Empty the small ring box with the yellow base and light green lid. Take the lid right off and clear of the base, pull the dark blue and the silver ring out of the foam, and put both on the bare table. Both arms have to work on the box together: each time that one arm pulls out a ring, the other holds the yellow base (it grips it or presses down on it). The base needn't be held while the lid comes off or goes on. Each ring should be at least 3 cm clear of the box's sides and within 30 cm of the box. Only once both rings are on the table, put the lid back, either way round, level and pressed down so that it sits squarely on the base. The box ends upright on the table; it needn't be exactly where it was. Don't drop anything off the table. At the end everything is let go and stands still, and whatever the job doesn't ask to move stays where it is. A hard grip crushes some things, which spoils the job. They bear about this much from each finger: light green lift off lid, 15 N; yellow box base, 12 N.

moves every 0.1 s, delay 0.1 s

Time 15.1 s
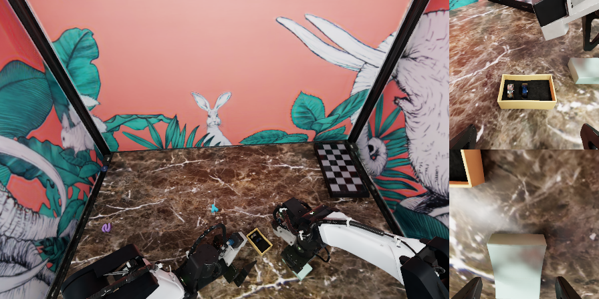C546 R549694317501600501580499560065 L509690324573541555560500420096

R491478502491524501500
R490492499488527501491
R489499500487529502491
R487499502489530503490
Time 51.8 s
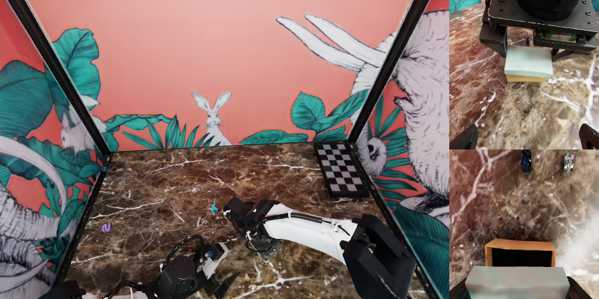C546 R522691331515595527559514420079 L496684314573541554560500420094

R505506497
R505506497
R504505498
R502502500
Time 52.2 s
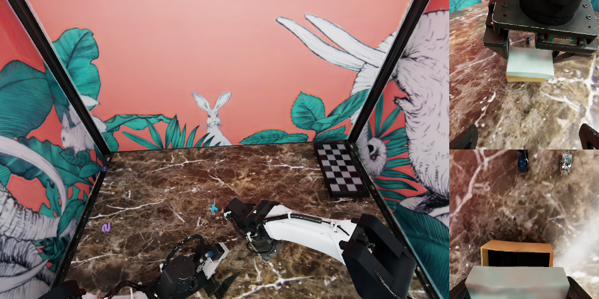C546 R522692330516595527559513420079 L496684314573541554560500420094

hold
hold
hold
hold
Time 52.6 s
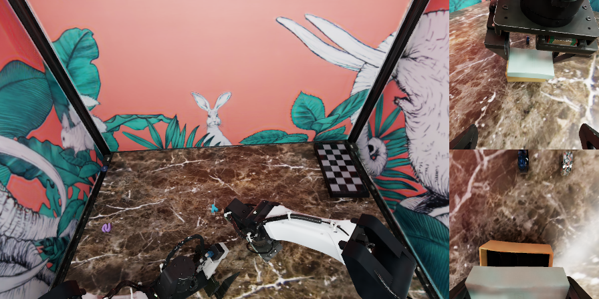C546 R522692330515595527560512421079 L496684314573541554560500420094

R501501503
R502501506
R502501509
R502500512
R501499512498501500500
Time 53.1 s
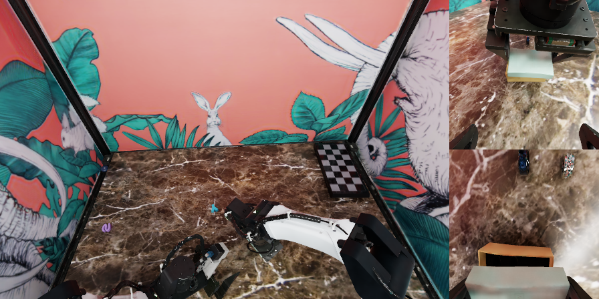C546 R523693331516595526560511421079 L496684314573541554560500420094

R498498511497501499500
R497498509494501499500
R498499505492501498500
R500499502489501499500
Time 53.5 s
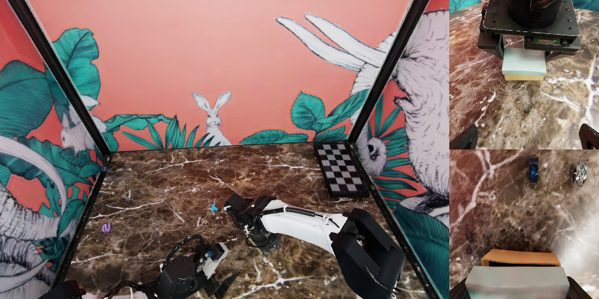C546 R523694335518595524560509420079 L496684314573541554560500420094

R501498500488501501500
R501498499488501504500
R501498497489500507500
R500499496490500509500
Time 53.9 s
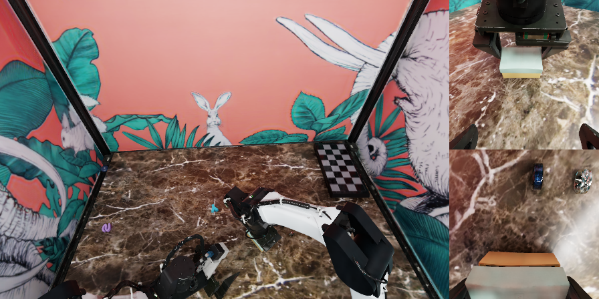C546 R524695337519597516559502419079 L496684314573541554560500420094

R499499496491500510500
R498498496491500511500
R497498497491500511500
R497499497492500511500
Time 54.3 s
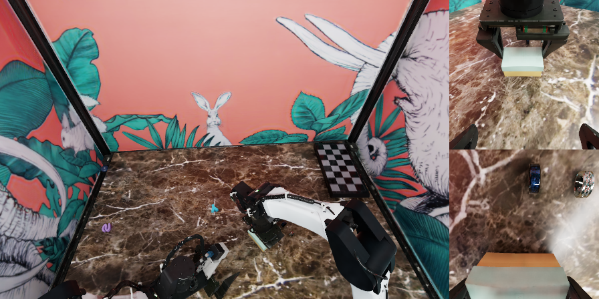C546 R525696337513599509559499419079 L496684314573541554560500420094

R496499497493499511500
R495502497494499511500
R495503497495499510500
R494504497496500508500
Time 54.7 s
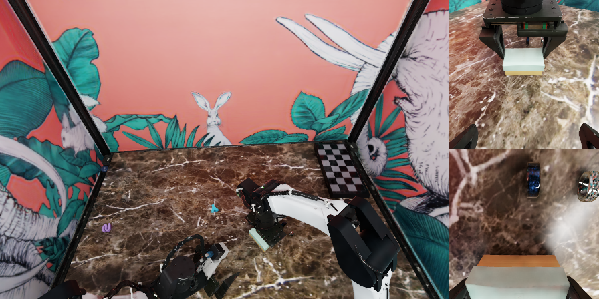C546 R526697337507600503559498419079 L496684314573541554560500420094

R494504498498500506500
R494503499498500505500
R495505499498500504500
R495506499498501504500
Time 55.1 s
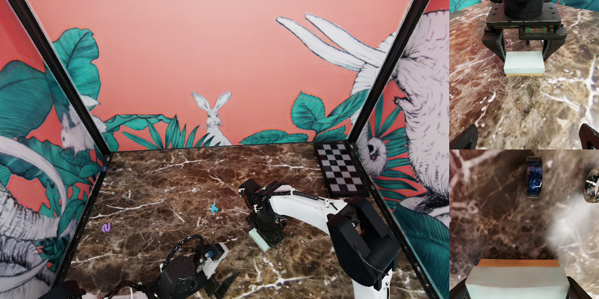C546 R526699337504600501560499420079 L496684314573541554560500420094

R496505498498501504500
R496504498498501503500
R497504498498501503500
R497504498498501503500
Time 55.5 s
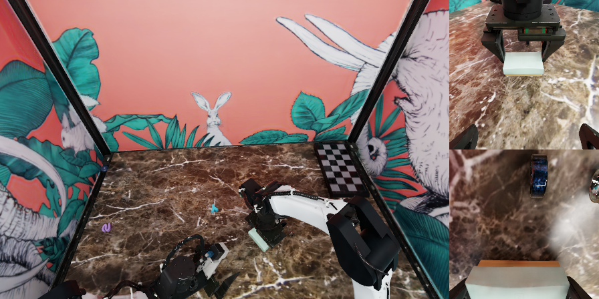C546 R525699337503600502560499420079 L496684314573541554560500420094

R496504498498501503500
R497504498498501503500
R497504498498501503500
R497503498498501502500
R497503498
R497503498
R499501499499501502517
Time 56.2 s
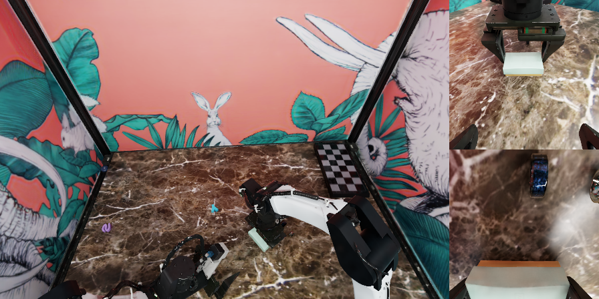C546 R525699337503600501560499420079 L496684314573541554560500420094

R501499500499501502517
R502496501499501501510
R502492502
R501484502
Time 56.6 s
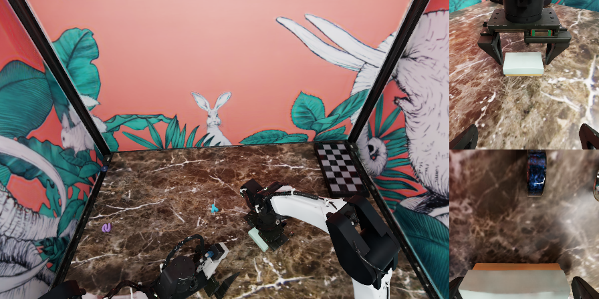C546 R525700336501600499559499419095 L496684314573541554560500420094

R500475501
R501463499
R502452498
R504447496
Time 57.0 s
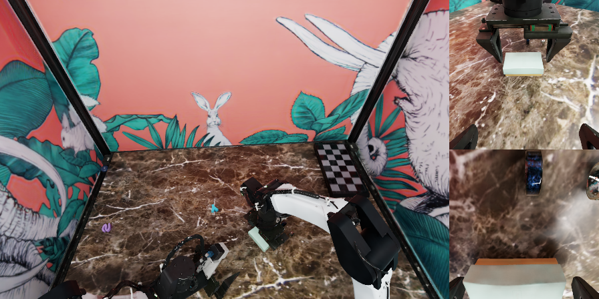C546 R525698336501600498559498419095 L496684314573541554560500420094

R505445493
R505455494
R505467495
R504477496
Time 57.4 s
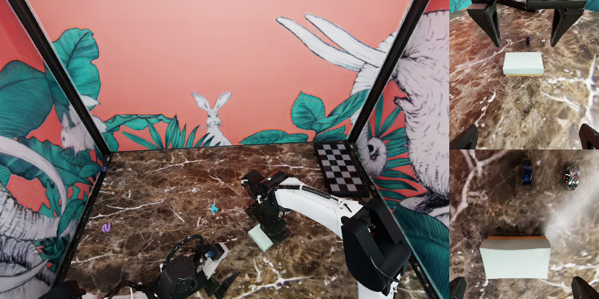C546 R526688336501600498559498419095 L496684314573541554560500420094

R502480498
R501480500
R501480501
R500482501503500501500
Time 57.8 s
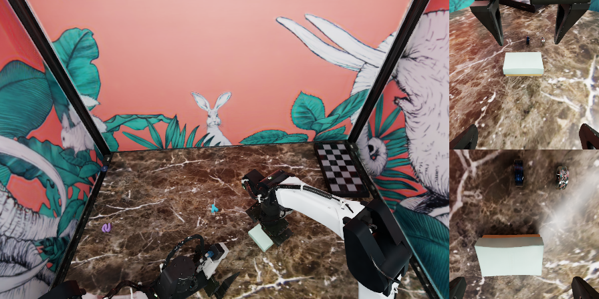C546 R527687335502600497559497419095 L496684314573541554560500420094

R500486501
R501493500
hold
R501502500
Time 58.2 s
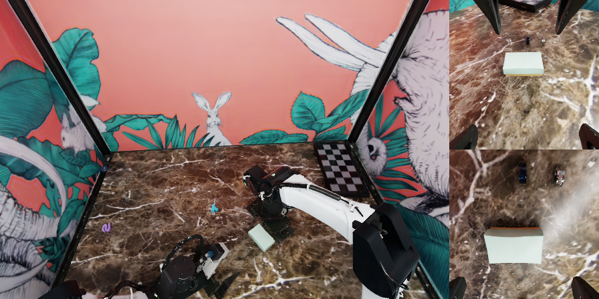C546 R527682335500600500559500419095 L496684314573541554560500420094

R500502501
R500502501
R500502501
R500502501
R500502501
R500502501
R500502501
R500502501
R500502501
R500502501
R500502501
R499502501
R499502500
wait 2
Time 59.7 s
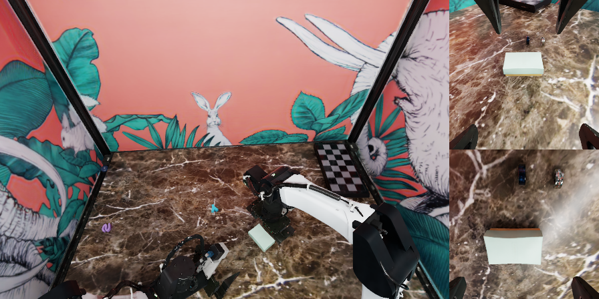C546 R527682335501600500559500419095 L496684314573541554560500420094

hold
hold
hold
hold
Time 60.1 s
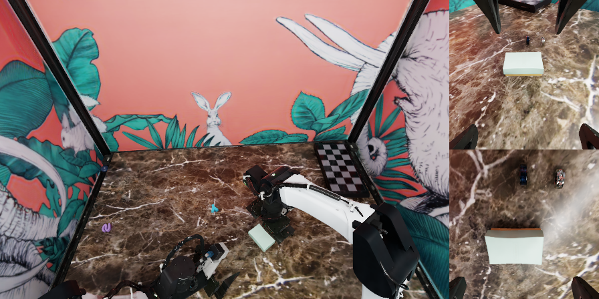C546 R527682335500600500559500419095 L496684314573541554560500420094

hold
hold
hold
hold
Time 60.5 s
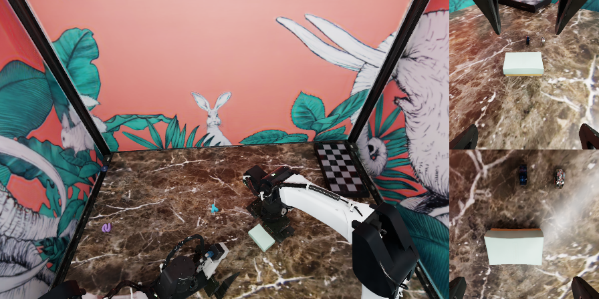C546 R527683335501600500559500419095 L496684314573541554560500420094

hold
hold
hold
hold
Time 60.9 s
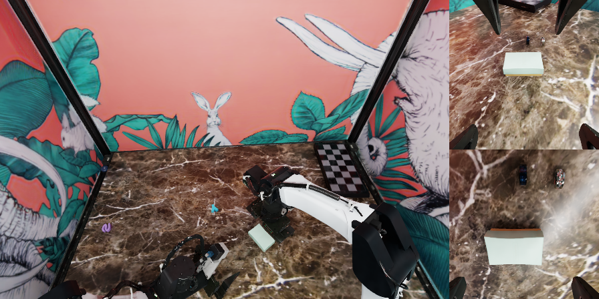C546 R527683335501600500559500419095 L496684314573541554560500420094

done
